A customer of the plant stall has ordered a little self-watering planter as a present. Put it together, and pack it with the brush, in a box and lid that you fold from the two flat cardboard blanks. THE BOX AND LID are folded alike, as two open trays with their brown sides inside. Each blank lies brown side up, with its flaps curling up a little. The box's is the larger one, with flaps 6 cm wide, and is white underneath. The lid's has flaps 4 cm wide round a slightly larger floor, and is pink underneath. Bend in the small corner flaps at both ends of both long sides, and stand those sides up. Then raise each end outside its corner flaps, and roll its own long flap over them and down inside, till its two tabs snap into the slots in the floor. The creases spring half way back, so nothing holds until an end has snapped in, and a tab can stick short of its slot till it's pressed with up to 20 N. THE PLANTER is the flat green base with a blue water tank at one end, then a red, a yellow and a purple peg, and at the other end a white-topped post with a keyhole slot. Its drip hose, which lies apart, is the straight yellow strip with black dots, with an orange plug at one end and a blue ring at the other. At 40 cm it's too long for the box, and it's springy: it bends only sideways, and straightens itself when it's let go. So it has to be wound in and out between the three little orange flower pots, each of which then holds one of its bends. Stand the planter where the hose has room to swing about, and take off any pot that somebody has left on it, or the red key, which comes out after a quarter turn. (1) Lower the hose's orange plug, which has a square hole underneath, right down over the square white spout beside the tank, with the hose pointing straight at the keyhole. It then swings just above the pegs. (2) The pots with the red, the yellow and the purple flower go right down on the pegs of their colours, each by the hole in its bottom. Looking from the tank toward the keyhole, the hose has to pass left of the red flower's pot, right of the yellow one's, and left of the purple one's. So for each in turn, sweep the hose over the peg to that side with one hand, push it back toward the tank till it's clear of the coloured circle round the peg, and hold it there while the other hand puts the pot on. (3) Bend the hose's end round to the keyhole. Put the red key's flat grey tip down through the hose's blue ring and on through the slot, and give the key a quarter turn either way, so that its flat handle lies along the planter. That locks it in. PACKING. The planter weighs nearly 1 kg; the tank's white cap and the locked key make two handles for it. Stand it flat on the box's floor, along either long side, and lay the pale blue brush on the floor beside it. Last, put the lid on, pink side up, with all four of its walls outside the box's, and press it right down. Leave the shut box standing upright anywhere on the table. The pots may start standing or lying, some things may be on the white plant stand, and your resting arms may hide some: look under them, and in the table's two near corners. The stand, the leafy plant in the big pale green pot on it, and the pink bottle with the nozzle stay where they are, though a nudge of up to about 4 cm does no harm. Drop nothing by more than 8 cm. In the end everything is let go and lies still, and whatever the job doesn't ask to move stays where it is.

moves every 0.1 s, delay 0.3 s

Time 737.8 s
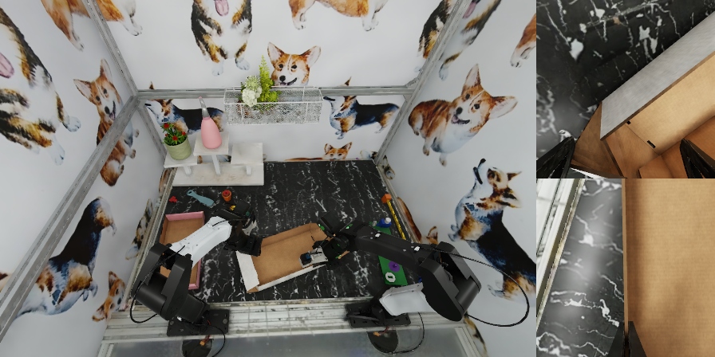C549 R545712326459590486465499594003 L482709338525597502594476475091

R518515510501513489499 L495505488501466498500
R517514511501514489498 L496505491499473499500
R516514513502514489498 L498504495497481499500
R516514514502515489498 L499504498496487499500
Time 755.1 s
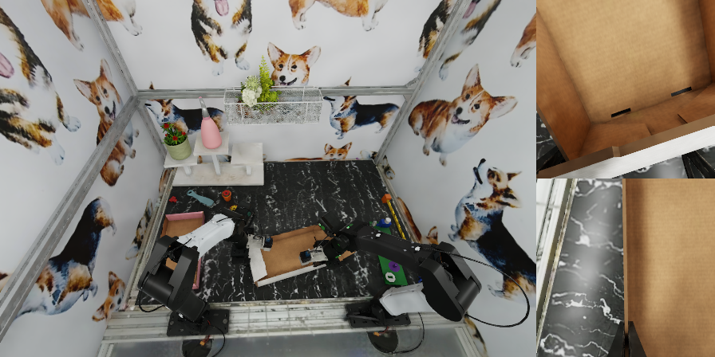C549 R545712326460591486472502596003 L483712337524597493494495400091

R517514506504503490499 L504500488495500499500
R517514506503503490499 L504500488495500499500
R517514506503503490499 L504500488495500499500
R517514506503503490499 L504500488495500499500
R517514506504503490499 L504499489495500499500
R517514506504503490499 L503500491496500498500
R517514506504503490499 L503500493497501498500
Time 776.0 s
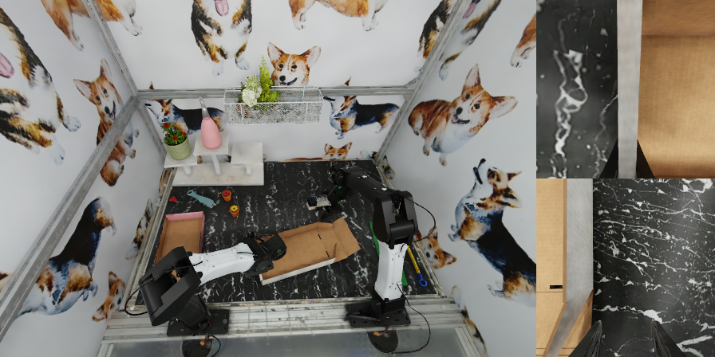C549 R558711380461591487472502596043 L492717327498597523596496529008

R500490476505500502500 L486505497499500507493
R500490474503500501500 L486505498499500507493
R500490472 L486505498499500507493
R504480474 L486505498499500507493
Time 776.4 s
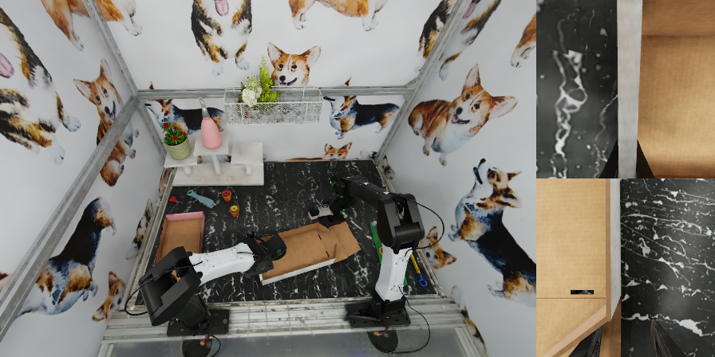C549 R559715371461591486472503596043 L492717327498597523596496528008

R508470475 L486505497499500507493
R514463476 L486505498499500507493
R520463472 L486505498499500507493
R534475478496505502500 L486505498499500507493
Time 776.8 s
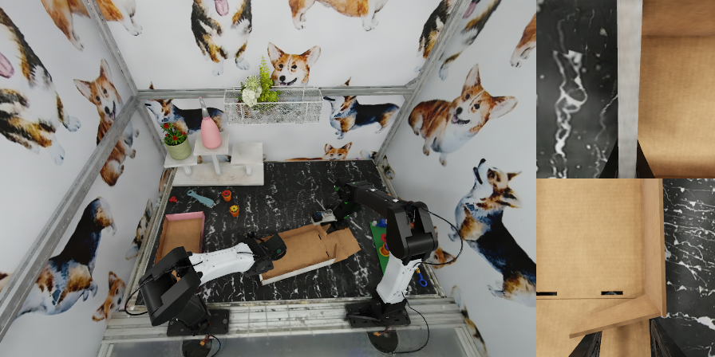C549 R561710364460591488472500596043 L492717327498597523596496528008

R545485485496509504500 L486505498499500506493
R552495491496512505500 L486505497499500507493
R551499492496511506500 L486505497499500507493
R548499493497510506500 L486505498499500507493
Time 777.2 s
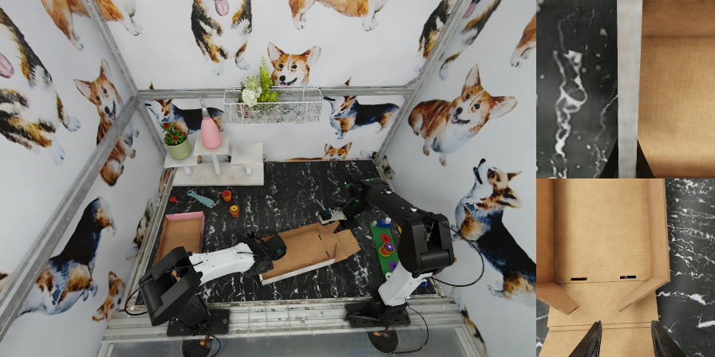C549 R568700361459591492476498597043 L492717327498597523596496528008

R546499495497509507500 L486505498499500507493
R529500494497505506500 L486505497499500507493
R511501495498500504500 L486505497499500507493
R498500495498497503500 L486505498499500507493
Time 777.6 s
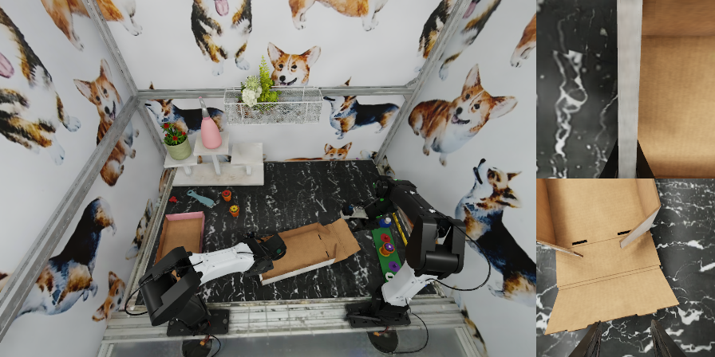C549 R586699361454589498494499600043 L492717327498597523596496528008

R495499495498497503500 L486505498499500507493
R496499495498498502500 L486505497499500507493
R496500496498498502500 L486505497499500507493
R496500496498499502500 L486505498499500507493
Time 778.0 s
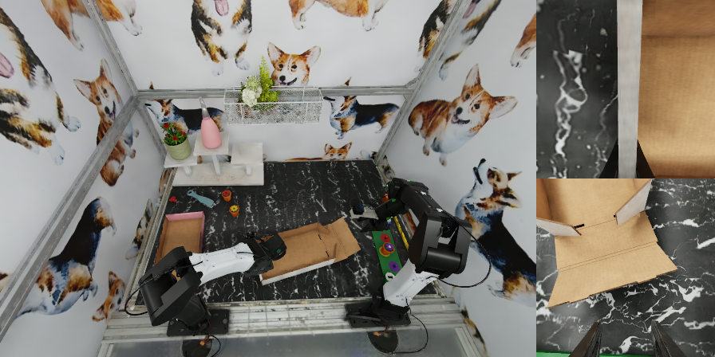C549 R593699361452588500498499600043 L492717327498597523596496528008

R496500496498499502500 L486505498499500507493
R496500496498499502500 L486505497499500507493
R497500496498499502500 L486505497499500507493
R497500496498499502500 L486505498499500507493
R497500496 L486505498499500507493
R497501496 L486505498499500507493
R498501496 L486505497499500507493
R498501497 L486505497499500507493
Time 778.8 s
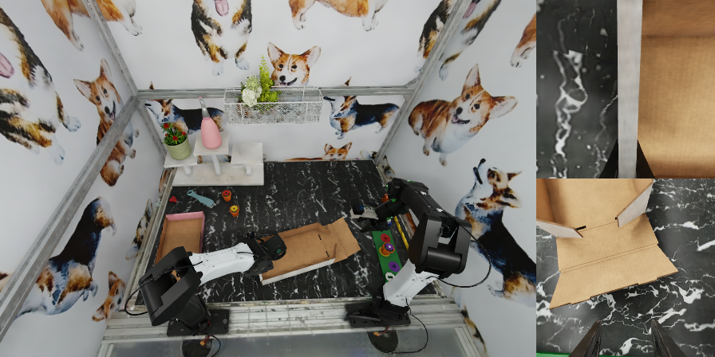C549 R592699361451587500498500600043 L492717327498597523596496528008

R498501497 L486505498499500506493
R498501497 L486505497499500507493
R498501497 L486505497499500507493
R498501497 L486505497499500507493
R499501498 L486505497499500507493
R499501498 L486505498499500507493
L486505498499500506493
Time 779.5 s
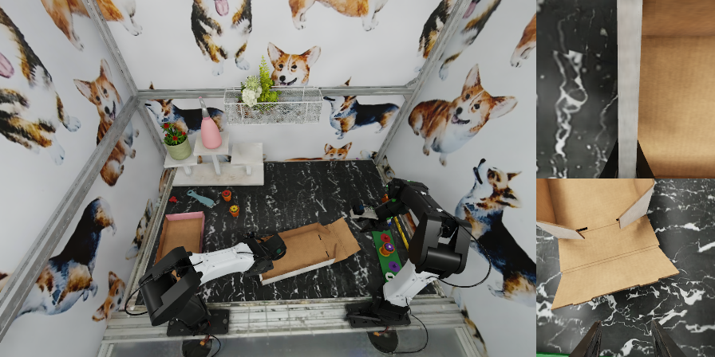C549 R592699361451587499498500600043 L492717327498597523596496528008

L486505497499500507493
L486505497499500507493
R499511500 L486505497499500507493
R498520501500499499500 L486505498499500507493
R497529502 L486505498499500506493
R498533504 L486505497499500506493
R497532506 L486505497499500507493
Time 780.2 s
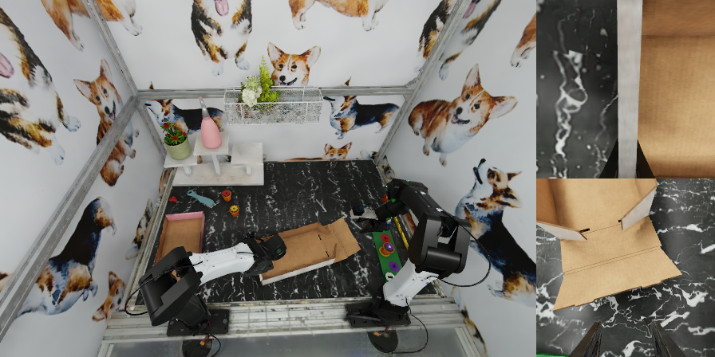C549 R592700360450587497497501600043 L492717327498597523596496528008

R496531506503501499500 L486505497499500507493
R492529505503501500500 L486505498499500507493
R489528504503502501500 L486505498499500506493
R484524503503502502500 L486505497499500506493
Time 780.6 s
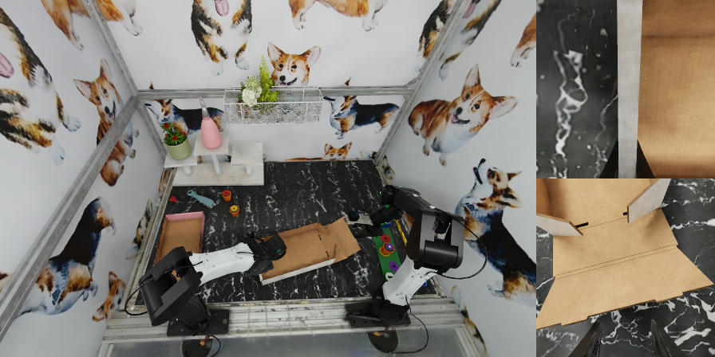C549 R590709359450586494495503600043 L492717327498597523596496528008

R479520502502502503500 L486505497499500506493
R476511501502503504500 L486505497499500507493
R474504500502503503500 L486505497499500507493
R477496500502505502500 L486505498499500506493
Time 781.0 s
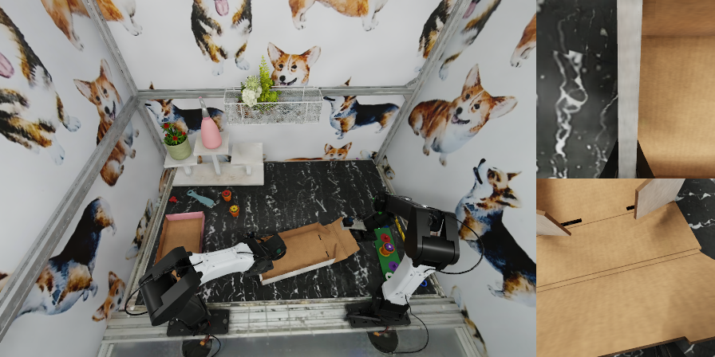C549 R586717358449586494494503600043 L492717327498597523596496528008

R481488502503506500500 L486505497499500506493
R486482504504507499500 L486505497499500506493
R487480504503508498500 L486505497499500506493
R487482502499511496500 L486505497499500507493
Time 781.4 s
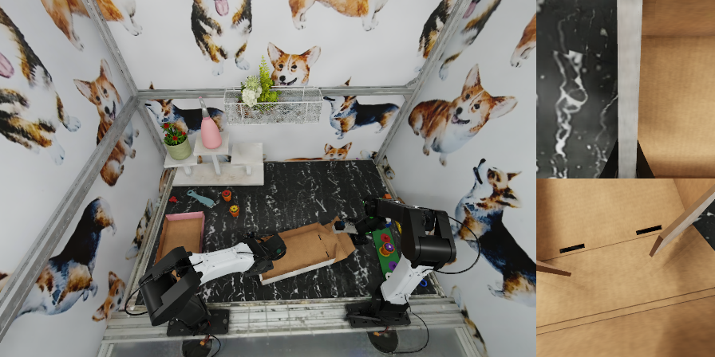C549 R578720355447584492493505600043 L492717327498597523596496528008

R486484500496514493500 L486505497499500507493
R487485500494517490500 L486505497499500506493
R489484501493519489500 L486505497499500506493
R491484503490522489500 L487505497499500506493
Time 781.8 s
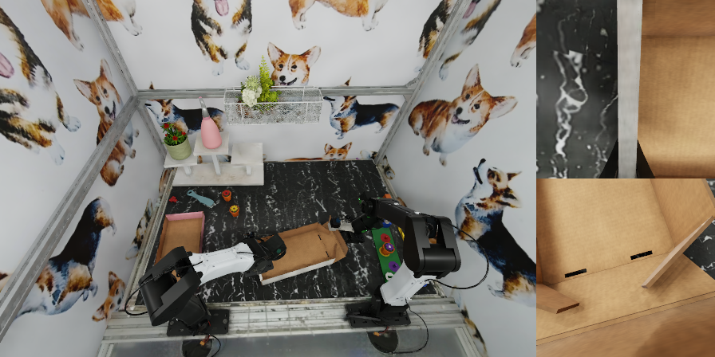C549 R572714355448586496498503600043 L491717327498597523596496528008

R494483505489524490500 L487505497499500506493
R496482505488526490500 L486505497499500506493
R496483504487527490500 L487505497499500506493
R497484503487527492500 L487505497499500506493
